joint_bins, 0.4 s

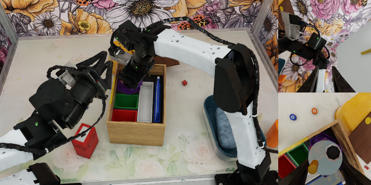R joints 44 119 109 -59 4 -10, 353 27 137, 28 18 -94, 79 -60 12, 76. L joints -52 42 29 22 -21 -105, 234 102 348, 85 -51 15, 4 34 94, 32. Camera -240 47 813, 61 -4 -79, -6 -100 0

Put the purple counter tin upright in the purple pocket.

128 131 124 133 127 128 97 128 128 128 128 128 128 91
